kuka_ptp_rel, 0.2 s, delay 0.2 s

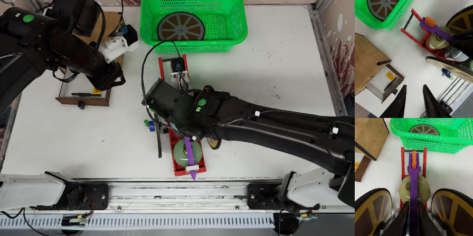R joints 62 95 68 -36 32 46, 263 -7 136, 63 9 -77, 15 -99 1, 16. L joints -22 85 81 -67 11 27, 291 157 208, 21 -28 -94, -77 -63 1, 29. Camera -1 0 700, 34 0 -94, 0 -100 0

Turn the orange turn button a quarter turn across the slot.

R: PTP_REL {A1 0.07, A2 -0.08, A3 0.00, A4 0.02, A5 0.04, A6 0.01}
R: GRIP(33.7)
L: GRIP(30.0)
